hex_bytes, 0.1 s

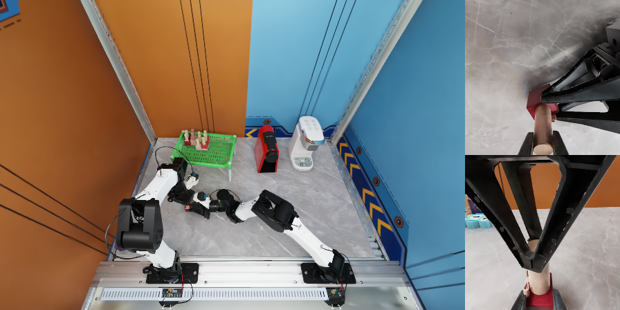R -202 862 393, -99 11 1, 1 2 100, 22. L -220 816 394, 4 100 -2, 90 -5 -43, 17. Camera 892, 0 77 64, 100 1 0

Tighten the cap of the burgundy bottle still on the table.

800800800800800800FFF800800800800800800ACC
